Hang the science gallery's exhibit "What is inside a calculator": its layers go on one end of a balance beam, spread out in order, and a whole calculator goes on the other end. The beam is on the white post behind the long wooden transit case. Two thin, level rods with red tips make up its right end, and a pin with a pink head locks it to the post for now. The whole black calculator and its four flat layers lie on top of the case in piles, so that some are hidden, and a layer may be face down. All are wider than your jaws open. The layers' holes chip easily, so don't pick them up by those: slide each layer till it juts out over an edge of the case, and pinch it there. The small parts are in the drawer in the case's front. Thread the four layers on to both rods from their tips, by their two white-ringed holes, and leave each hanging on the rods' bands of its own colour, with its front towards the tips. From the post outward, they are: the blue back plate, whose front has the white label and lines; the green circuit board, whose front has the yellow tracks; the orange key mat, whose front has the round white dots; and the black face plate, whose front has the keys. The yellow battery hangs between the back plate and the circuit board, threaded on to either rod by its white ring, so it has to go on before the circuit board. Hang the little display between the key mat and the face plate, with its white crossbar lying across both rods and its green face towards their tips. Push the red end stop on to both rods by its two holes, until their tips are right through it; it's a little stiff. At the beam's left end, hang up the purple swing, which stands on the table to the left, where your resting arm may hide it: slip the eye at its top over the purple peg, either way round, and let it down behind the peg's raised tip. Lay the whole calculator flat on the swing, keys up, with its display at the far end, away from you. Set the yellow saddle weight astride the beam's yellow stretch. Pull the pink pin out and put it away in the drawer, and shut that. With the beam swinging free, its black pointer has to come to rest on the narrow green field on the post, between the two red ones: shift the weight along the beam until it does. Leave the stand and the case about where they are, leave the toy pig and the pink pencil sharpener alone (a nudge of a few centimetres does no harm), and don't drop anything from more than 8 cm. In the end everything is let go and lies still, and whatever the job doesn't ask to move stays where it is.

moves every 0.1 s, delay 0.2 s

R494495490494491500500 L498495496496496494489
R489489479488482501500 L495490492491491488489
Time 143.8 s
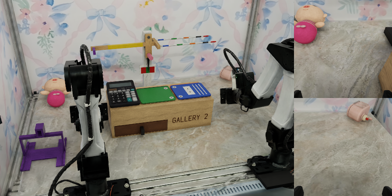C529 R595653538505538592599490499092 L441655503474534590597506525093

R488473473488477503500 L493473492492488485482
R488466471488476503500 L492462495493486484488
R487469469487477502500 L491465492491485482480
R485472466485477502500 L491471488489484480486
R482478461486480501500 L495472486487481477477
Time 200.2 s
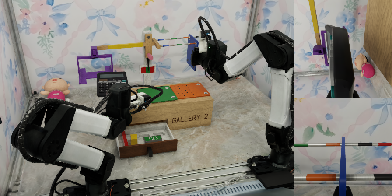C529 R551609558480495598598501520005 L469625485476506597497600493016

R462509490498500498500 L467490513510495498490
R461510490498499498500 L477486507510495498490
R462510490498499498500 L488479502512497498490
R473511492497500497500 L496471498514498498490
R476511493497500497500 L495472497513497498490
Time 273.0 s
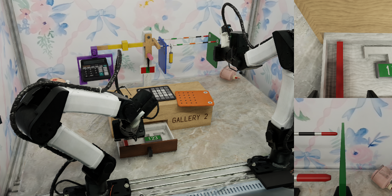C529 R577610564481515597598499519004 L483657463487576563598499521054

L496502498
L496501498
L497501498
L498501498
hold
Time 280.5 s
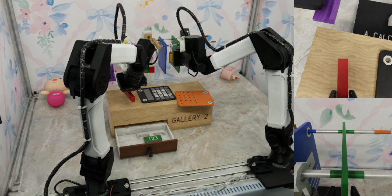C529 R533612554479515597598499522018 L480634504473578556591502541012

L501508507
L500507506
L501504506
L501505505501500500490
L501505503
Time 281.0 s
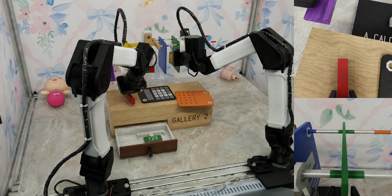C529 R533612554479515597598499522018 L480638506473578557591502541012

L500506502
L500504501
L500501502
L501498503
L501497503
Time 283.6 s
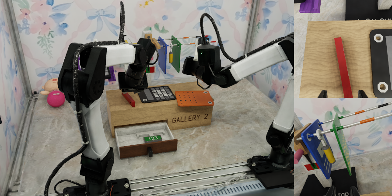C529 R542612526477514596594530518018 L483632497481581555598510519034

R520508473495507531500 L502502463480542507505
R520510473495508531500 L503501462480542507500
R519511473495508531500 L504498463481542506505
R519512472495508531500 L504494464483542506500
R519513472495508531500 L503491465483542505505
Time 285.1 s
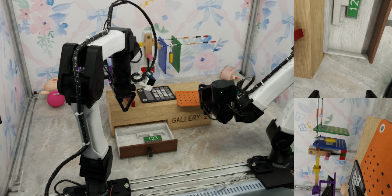C529 R552625489478508597515599495028 L479631470497600507530507405052

R512516492499505505500 L506496489495504497500
R512511500500506499500 L506496490495502497500
R511509502501505497500 L506496490496502497500
R510508502501504495500 L505497492496501497500
R509507501501503495500 L504498494497500498500
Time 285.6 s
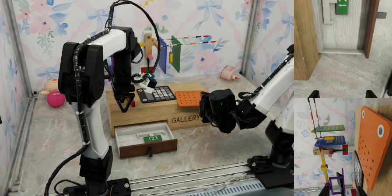C529 R552629483477508597497600491032 L479630468497600503522504403052

R508507501501502495500 L502499497
R506506501501502495500
R504504501501501496500
R502502500
hold
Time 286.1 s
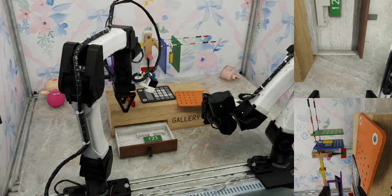C529 R554630483479508598499600491032 L481629466499600500521500402052

hold
hold
hold
hold
hold
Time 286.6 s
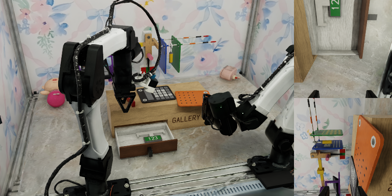C529 R555631483480508598502600492032 L481629466499600500521500402052

hold
hold
R498508503499500504505
R497516506499499507505
R496523509500499506506
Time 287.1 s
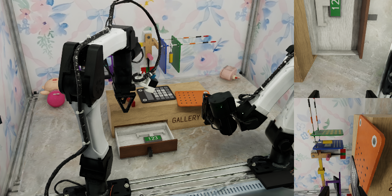C529 R554631483480508598501600492033 L481629466499600500522500402052

R496522511500498506500
R493512513500497507500
R492504515500497507500
R492500516500497506500
R493501516500496503500
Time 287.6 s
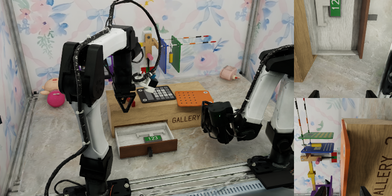C529 R555642487482508598503600492040 L481629466499600500522500402052

R494500510500496502500
R494499509500496502491
R493499508500496502491
R494500510500497501495
R495500509500497500493
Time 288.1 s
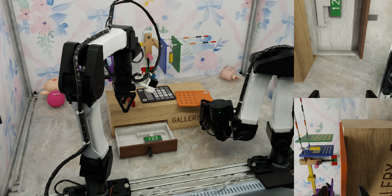C529 R555642492482508598501600492034 L481629466499600500522500402052

R495499509500498501493
R496499509
R496500508500499501500
R495499505
R494498503
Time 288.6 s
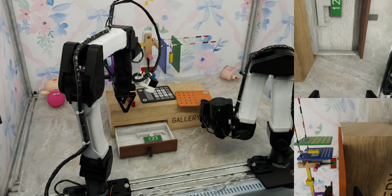C529 R556643496483508598502600492025 L481629467499600500522500402052

R493497502
R493497502
R493497501
R493497501
R495498501
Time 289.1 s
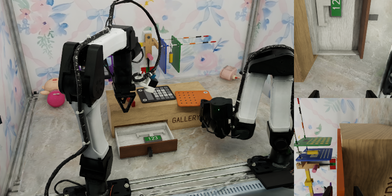C529 R556643497483508598502600492025 L481629467499600500522500402052

R497499501
hold
hold
hold
hold
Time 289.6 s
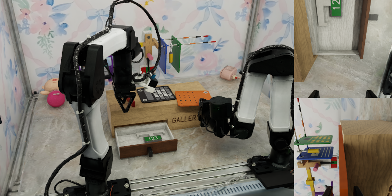C529 R555643497481508598501600492025 L481629467499600500522500402052

hold
R500500500499500499485
R500499500499500498485
R500496500499500499484
R500492500500500501491
R501496500
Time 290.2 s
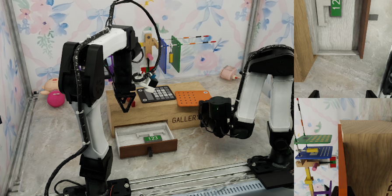C529 R554643497481508598501600492007 L481629467499600500522500402052

hold
R501492498499499496500
R502486496498499492496
R504476497499498488496
R504473499500497484496
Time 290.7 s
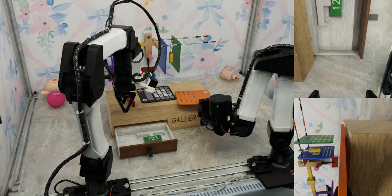C529 R554640497481509598502600491005 L481629467499600500522500402052

R509476505501496477496
R512479508502494471496
R517480512503494468496
R517479513503493467496
R516478514504492467496
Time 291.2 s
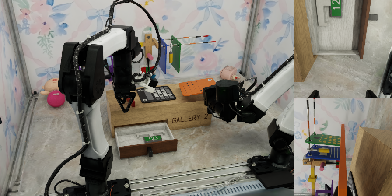C529 R559628499480510597519598494005 L481629467499600500522500402052

R515476514504491468496
R514477514504490469496
R513477514505490470496
R513479516506489471496
R513480517506489472496
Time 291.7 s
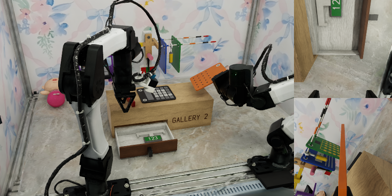C529 R568618506480513597551586499005 L481629467499600500522500402052

R513480519507489473496
R512477520509488474496
R513478522510488475496
R514478523512489475496
R514479525512489475496
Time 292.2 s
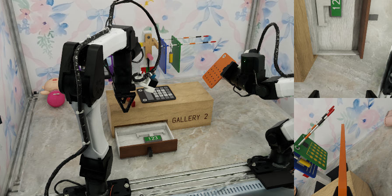C529 R579614516480517597578563505005 L481629467499600500522500402052

R515478527513490475496
R513476529514491477496
R511473530515491478496
R508469534516492479496
R507464539518493480496
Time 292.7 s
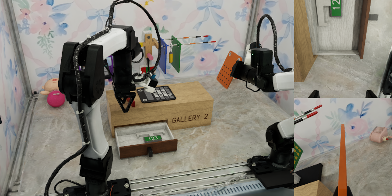C529 R590618528482523596594534509005 L481629467499600500522500402052

R499463550517494481496
R492463559516495482496
R482462563515496485496
R477461563514498489496
R476464547513499494496
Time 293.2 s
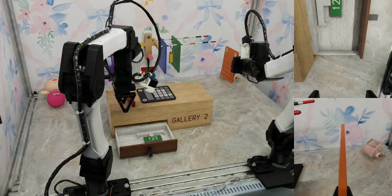C529 R592618546482525595598508516005 L481629467499600500522500402052

R476467532512500498496
R476472519510500500496
R476474516509500502496
R482475512509500502496
R490476508509500502496
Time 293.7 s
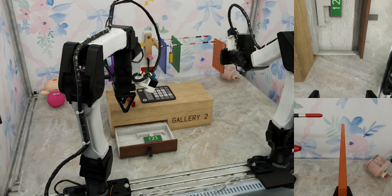C529 R583615562481523596598499520005 L481629467499600500522500402052

R497476505508501503496
R498476504509501503496
R498476504509501503496
R498476504508501503496
R498478504507501503496
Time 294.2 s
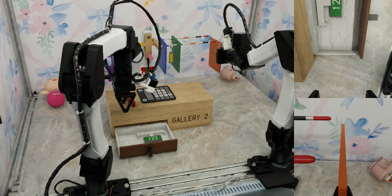C529 R580615563480522595598499521005 L481629467499600500522500402052

R498483503506500502496
R498490501504500501496
R499498500
R499502499
R499503499
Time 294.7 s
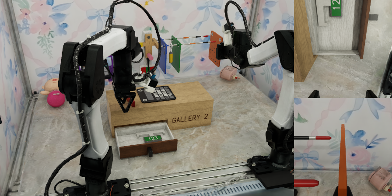C529 R580608565481514597598499520005 L481629467499600500522500402052

R500504499
R500504499
R501504499
R501503499
R500503499
R500503499
R500503500
R500504499 L513505506501499499500
R498504499 L526510511502497499500
R497505499499501501496 L536514517503495498500
R495507498 L539516519503495498500
R495508498 L540516520504495498500
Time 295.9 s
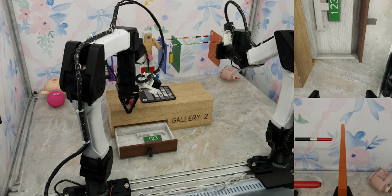C529 R580608565481514597598499520005 L483631467499600499521499402052

R496509498 L536514518504496498500
R498507499 L534518518504497498500
R499504500 L531520518504498498500
L524517515503498498500
L518519514503499498500
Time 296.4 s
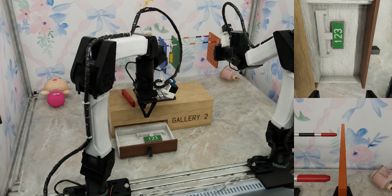C529 R578610564481515597598499519005 L499639473499600501521501402052

L513519513503498498500
L511522511
R499502500 L507520506
L504519502500500501500
L502517500499500501500
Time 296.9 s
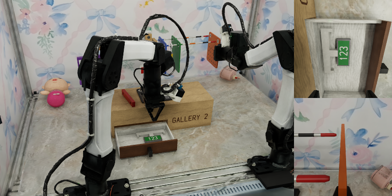C529 R578610564481514597598500519005 L505645477501600503522502402052

L501517499
L500518498
L499517497498499502500
L499516497498499502500
L499515498498499502500
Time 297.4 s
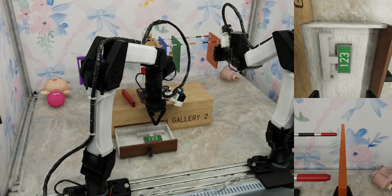C529 R578610564481514597598500519005 L506650477501600502521502402052

L499514497
L498511497
L498509497
L498507497
L498507497
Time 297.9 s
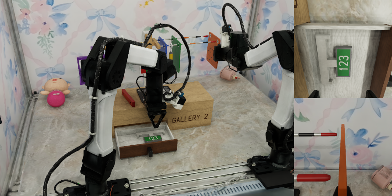C529 R578610564481514597598500519005 L507652477500600501521501402052

L498507497
L498507497
L498506497
L498504498
hold
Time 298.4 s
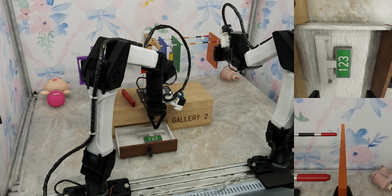C529 R578610564481514597598500519005 L507654477499600501522501402052

hold
hold
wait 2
R499500500 L508509504501500499495
R499499499 L517519508502500498495
L519527508501500498490
